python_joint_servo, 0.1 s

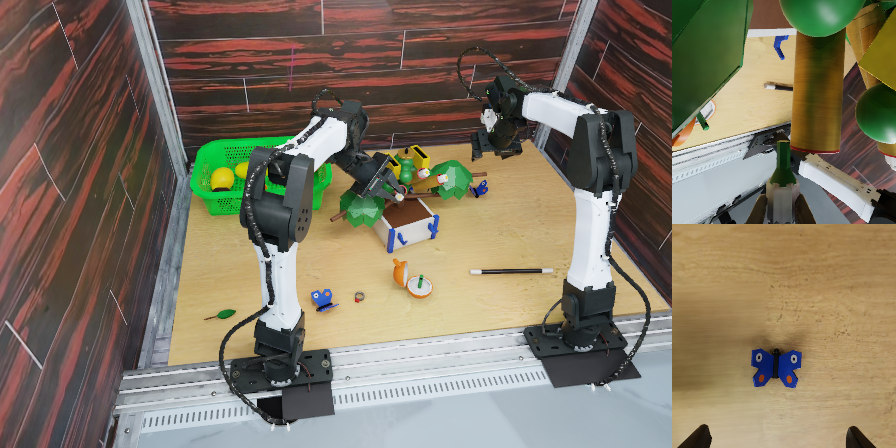R joints 6 114 101 -52 5 8, 479 -270 144, 42 -5 -91, -5 -100 3, 76. L joints -28 97 86 -60 45 -60, 270 31 212, -13 -73 -67, 46 -64 61, 18. Camera -462 256 835, 72 -9 -68, -12 -99 0
right.servo_j([0.111, 1.984, 1.762, -0.915, 0.092, 0.135])
right.gripper.move(0.076)
left.servo_j([-0.490, 1.691, 1.504, -1.050, 0.788, -1.049])
left.gripper.move(0.018)

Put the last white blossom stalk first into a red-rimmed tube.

right.servo_j([0.101, 2.049, 1.726, -0.826, 0.068, 0.156])
left.servo_j([-0.487, 1.683, 1.533, -1.041, 0.819, -1.034])
left.gripper.move(0.005)
